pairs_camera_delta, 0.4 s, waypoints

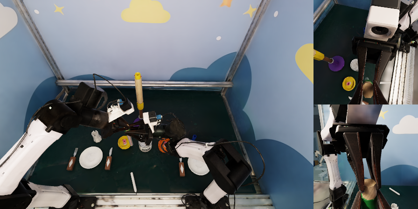R -113 100 647, -95 -8 -29, -12 -77 63, 22. L -117 82 623, 67 29 68, 29 74 -60, 18. Camera 885, 2 -64 -77

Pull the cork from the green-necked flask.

R: position x=+0 y=+0 z=+0 rotation rx=+0.0 ry=+0.0 rz=+0.0 grip=-10 | L: position x=+5 y=-11 z=-27 rotation rx=+2.6 ry=+0.0 rz=+2.7 grip=-13
